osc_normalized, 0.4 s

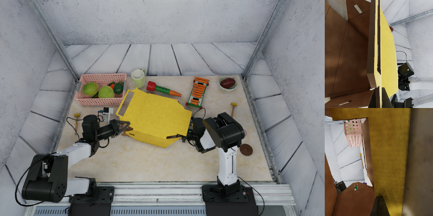R 324 -63 32, 39 86 -32, -14 -29 -95, 0. L 304 149 142, 52 -80 -28, -13 -41 90, 2. Camera -140 -36 950, 55 1 -83, 0 -100 -2

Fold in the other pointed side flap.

[-0.054, -0.153, 0.012, -0.010, 0.004, 0.032, 1.00, 0.001, 0.001, -0.001, 0.001, 0.000, 0.002, 1.00]
